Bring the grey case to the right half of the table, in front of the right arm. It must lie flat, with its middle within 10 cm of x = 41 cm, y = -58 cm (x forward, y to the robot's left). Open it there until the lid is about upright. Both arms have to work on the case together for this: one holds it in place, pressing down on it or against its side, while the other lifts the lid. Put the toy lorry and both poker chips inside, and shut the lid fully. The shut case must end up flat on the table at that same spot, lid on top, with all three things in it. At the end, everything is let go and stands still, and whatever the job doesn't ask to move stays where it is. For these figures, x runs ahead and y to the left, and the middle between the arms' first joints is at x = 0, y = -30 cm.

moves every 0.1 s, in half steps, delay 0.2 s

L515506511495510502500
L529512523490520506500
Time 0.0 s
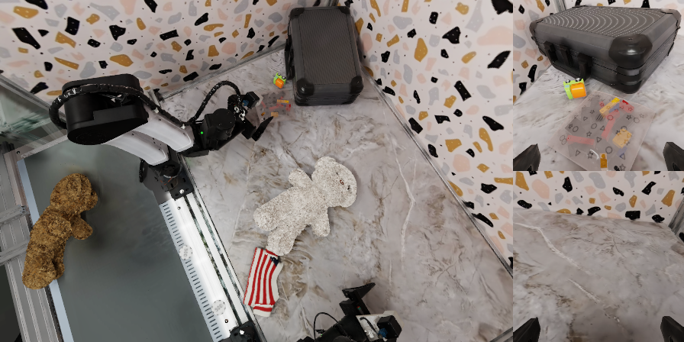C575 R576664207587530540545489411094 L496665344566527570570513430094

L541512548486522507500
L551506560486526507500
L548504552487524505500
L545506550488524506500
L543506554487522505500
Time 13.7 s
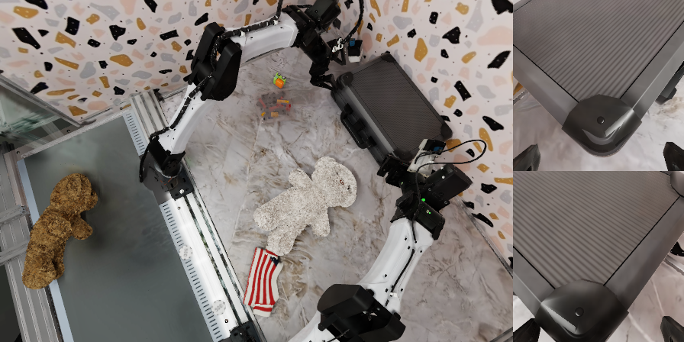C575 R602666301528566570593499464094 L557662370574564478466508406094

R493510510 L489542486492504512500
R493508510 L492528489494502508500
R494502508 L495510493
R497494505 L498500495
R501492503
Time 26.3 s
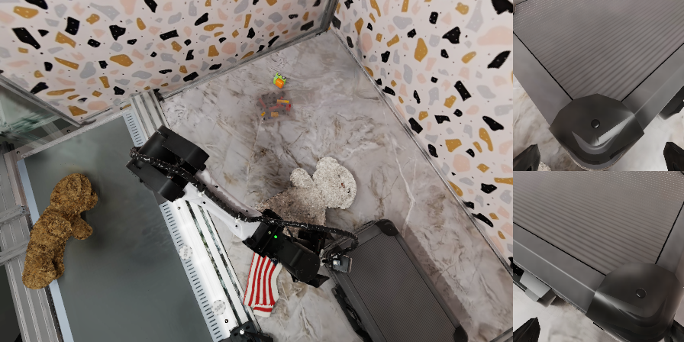C575 R574670170542556571586502448094 L540665232581557487483503402094

R489486523502510501500 L510508456495476502500
R477488538508500506500 L508498451489494499500
R472486544514492509500 L504488444484506497500
R469486552518488509500 L505478434481514493500
R470472552519486507500 L505460434482514491500
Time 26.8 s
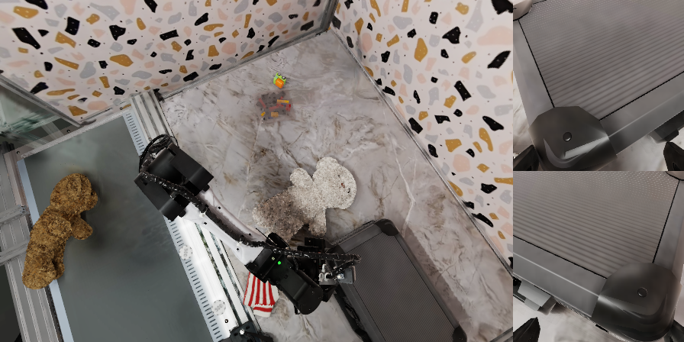C575 R573669171548556567581502441094 L541665228583556501499503400094

R471458555520484505500 L508442433481514489500
R474444554519484507500 L509432435482514491500
R479432554519486507500 L511420436480514491500
R486420553519486502500 L513408435478516490500
R489412555518486500500 L515400436477518489500
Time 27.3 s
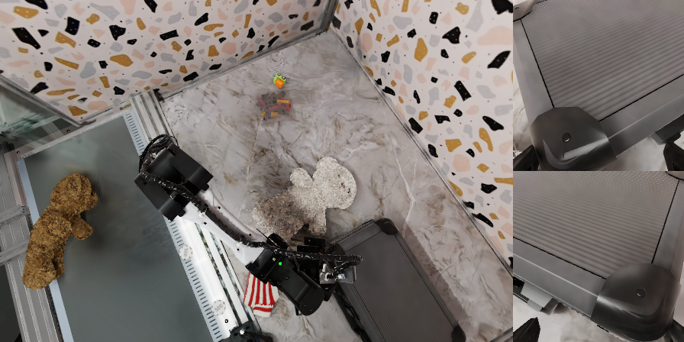C575 R573667172546558567580505441094 L542664229582558504501506400094

R495406557517484497500 L519392438477518489500
R499400557518482495500 L519384438475520488500
R503398559517482493500 L520380439476522486500
R502398561517484493500 L520380441477522487500
R506398561515484492500 L522380444477522487500
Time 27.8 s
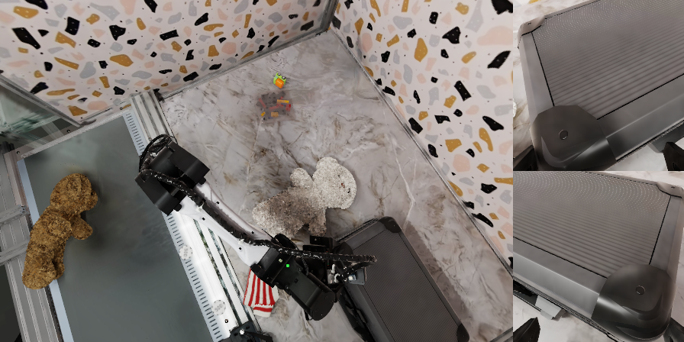C575 R576657174545558568580507441094 L545656231581558506502507400094

R510396562513484491500 L526378446477522487500
R515414547508486488500 L522396455481518489500
R517432535502490487500 L516418466486514491500
R514450518499494488500 L508442475490512493500
R516460508497496488500 L504454482492510494500
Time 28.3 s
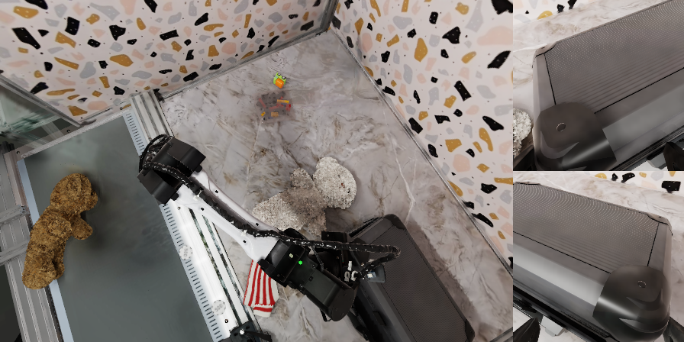C575 R580648176546558568581504441094 L549647233581558506503506400094

R519462502495498487500 L503458488494506495500
R519466498495498487500 L501460494494506495500
R521470492496498489500 L495462496493506497500
R521474488496498489500 L494464499493506497500
R523478484495500491500 L490466502493506497500
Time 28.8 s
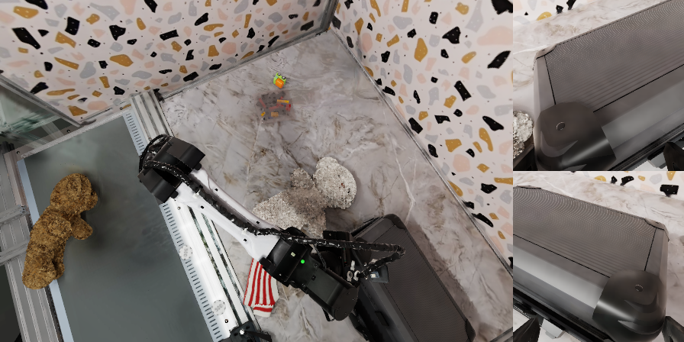C575 R581646176546558568581504442094 L549647233581559505501506400094

R520480485495500491500 L488474507495504496500
R520480481495500491500 L489482513
R519478484494500488500 L495486511
R516478490494500488500 L498486508
R513478495496500489500 L500482504
